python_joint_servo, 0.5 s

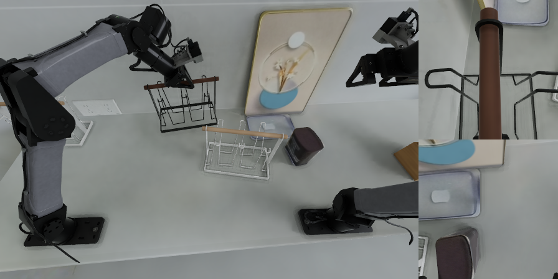R joints -14 77 98 -83 -7 -12, 281 -449 306, 46 1 -89, 0 -100 -2, 91. L joints -33 127 131 -59 28 41, 415 33 215, 15 -65 -74, -99 -15 -7, 14. Camera -87 -14 568, 59 -2 -81, -4 -100 0
right.servo_j([-0.250, 1.352, 1.715, -1.454, -0.116, -0.212])
right.gripper.move(0.091)
left.servo_j([-0.584, 2.222, 2.283, -1.029, 0.483, 0.708])
left.gripper.move(0.014)

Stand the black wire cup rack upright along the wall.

right.gripper.move(0.092)
left.servo_j([-0.590, 2.261, 2.278, -1.031, 0.487, 0.713])
left.gripper.move(0.000)
